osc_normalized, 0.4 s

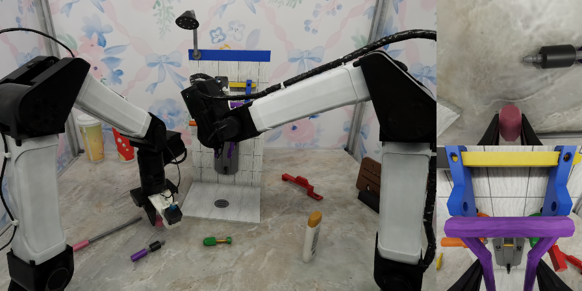R 363 -15 252, 96 -17 -22, -17 -99 1, 58. L 257 159 30, 1 0 -100, -57 82 -1, 21. Camera -317 18 484, 92 -2 -40, -2 -100 1

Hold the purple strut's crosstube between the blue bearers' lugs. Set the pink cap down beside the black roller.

[0.000, 0.000, 0.000, 0.000, 0.000, 0.000, -0.03, 0.005, -0.001, -0.032, 0.000, 0.000, 0.000, 0.82]
